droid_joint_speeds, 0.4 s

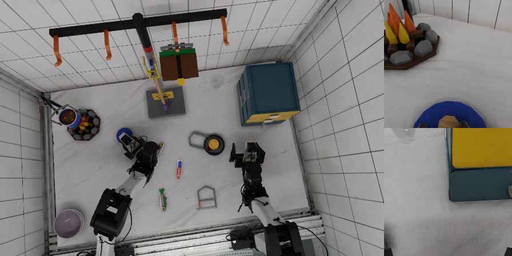R joints 1 90 22 41 8 4, 383 -321 74, 88 -12 -46, -13 -99 1, 94. L joints -29 136 71 28 -64 -31, 501 196 32, 75 61 -26, 62 -78 -4, 25. Camera 283 -74 1164, 19 -3 -98, -14 -99 0

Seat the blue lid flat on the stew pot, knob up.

[0.00, 0.00, 0.00, 0.00, 0.00, 0.00, 0.00, 0.00, -0.01, 0.01, -0.04, 0.01, -0.02, 0.91]
